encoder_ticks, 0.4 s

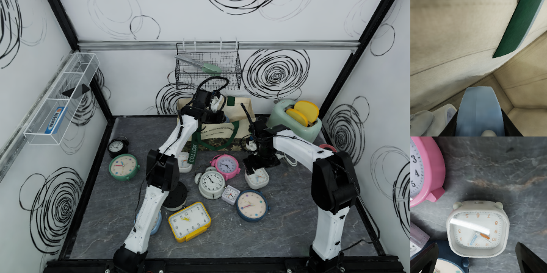R joints 21 114 89 -61 0 1, 364 -159 78, 6 3 -100, 34 -94 -1, 93. L joints -23 154 154 -43 19 -7, 597 -10 146, 51 -57 -64, -51 -80 30, 40. Camera -126 74 886, 64 -1 -77, -1 -100 0
2282,3348,3062,1351,2045,2064,93,1785,3801,3797,1558,2261,1973,40

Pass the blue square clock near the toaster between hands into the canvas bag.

2284,3395,3060,1357,2044,2066,94,1785,3801,3806,1552,2261,1973,52
